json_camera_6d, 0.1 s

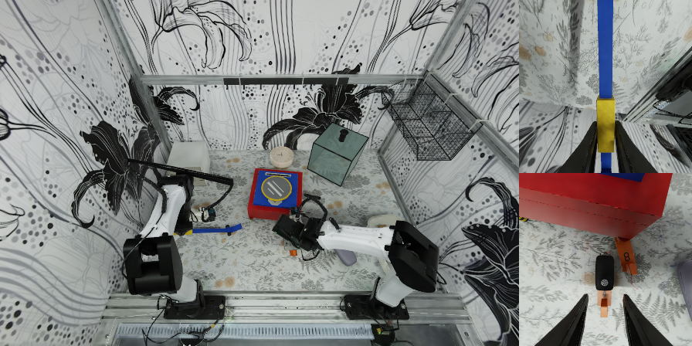R 134 255 869, -1 27 96, 100 -6 3, 50. L -283 206 814, -24 71 67, 31 71 -64, 20. Camera 901, -1 -63 -77
{"right": {"position": [0.134, 0.255, 0.869], "rotation": [-0.062, -0.961, 0.270, 0.998, -0.057, 0.029], "gripper": 0.050}, "left": {"position": [-0.283, 0.206, 0.814], "rotation": [0.920, -0.051, 0.387, 0.308, 0.707, -0.637], "gripper": 0.020}}

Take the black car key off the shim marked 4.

{"right": {"position": [0.134, 0.255, 0.869], "rotation": [-0.062, -0.961, 0.269, 0.998, -0.057, 0.029], "gripper": 0.050}, "left": {"position": [-0.289, 0.154, 0.843], "rotation": [0.959, 0.026, 0.283, 0.161, 0.769, -0.619], "gripper": 0.004}}
